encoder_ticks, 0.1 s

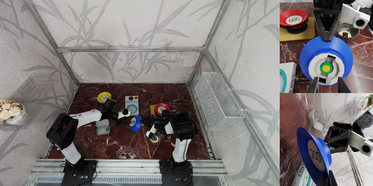R joints 12 109 25 68 -74 -105, 272 -87 104, 8 99 -7, 2 7 100, 3. L joints -28 102 57 -12 52 49, 277 6 99, -9 -85 -52, -100 8 4, 29. Camera -107 -85 905, 63 1 -78, 1 -100 -1
2185,3287,2334,2818,1211,858,3,1725,3210,2697,1906,2642,2601,29

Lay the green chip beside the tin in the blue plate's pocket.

2183,3284,2336,2803,1212,855,0,1731,3191,2703,1899,2655,2609,28
